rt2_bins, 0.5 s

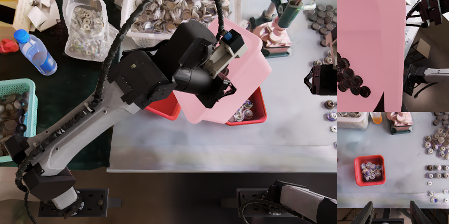R 276 -352 310, 44 0 -90, 1 -100 0, 52. L 239 -127 342, 9 -79 -61, -81 -42 42, 9. Camera -2 9 863, 34 0 -94, 0 -100 -1

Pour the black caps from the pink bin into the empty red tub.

0 128 128 128 128 128 128 112 128 128 128 128 128 128 255
